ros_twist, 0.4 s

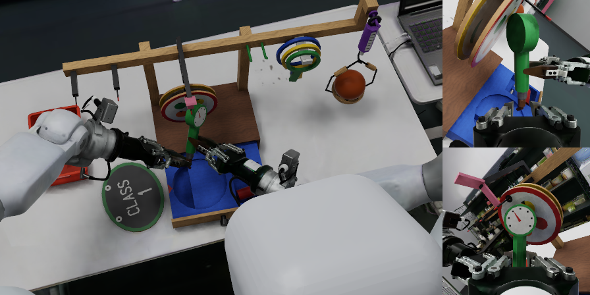R 524 -13 209, 78 61 -11, 42 -65 -63, 22. L 496 20 169, -15 -79 -60, -81 -25 53, 29. Camera -31 79 1314, 42 -12 -90, -27 -96 0

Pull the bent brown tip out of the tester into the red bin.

right_twist: {linear: {x: 0.000, y: 0.000, z: 0.000}, angular: {x: 0.00, y: 0.00, z: 0.00}}
right_gripper: {position: 0.000}
left_twist: {linear: {x: -0.002, y: -0.009, z: -0.006}, angular: {x: 0.00, y: 0.00, z: 0.02}}
left_gripper: {position: 0.000}
